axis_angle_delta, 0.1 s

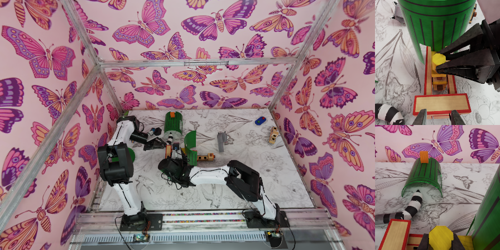R 327 124 129, 97 -2 -26, -2 -100 2, 22. L 339 210 161, -5 -83 -56, -100 6 1, 26. Camera -105 73 888, 62 0 -78, -2 -100 -1

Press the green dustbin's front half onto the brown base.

right position: -0.1 0.1 0.2; rotation: 0.36 0.39 0.85 0.4; gripper: 0.0
left position: 0.0 0.0 0.0; rotation: 0.34 0.30 -0.89 0.1; gripper: 2.6
